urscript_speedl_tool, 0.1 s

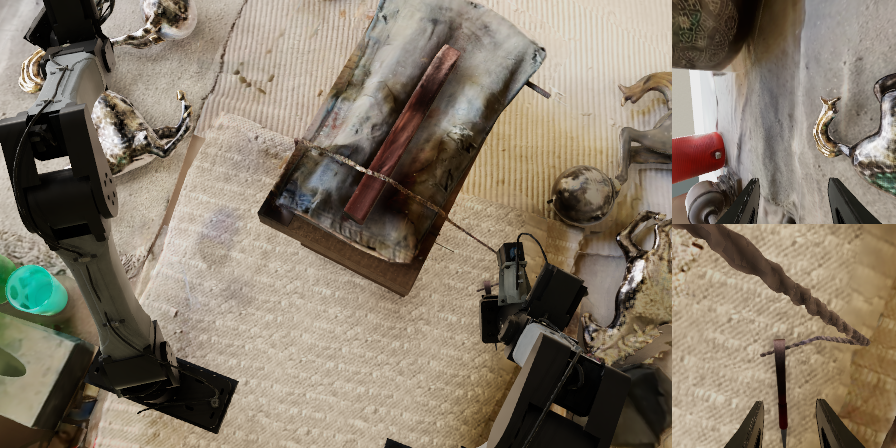R 263 1158 190, -2 92 39, 100 0 6, 39. L -449 1033 606, -59 61 52, 61 76 -21, 49. Camera 1229, 0 96 27, 100 0 0

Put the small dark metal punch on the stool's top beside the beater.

speedl(in_tool([0.004, 0.000, 0.002, -0.01, -0.04, -0.03]), a=5) # right
rq_move(149) # right
speedl(in_tool([0.000, 0.000, 0.000, 0.00, 0.00, 0.00]), a=5) # left
rq_move(116) # left
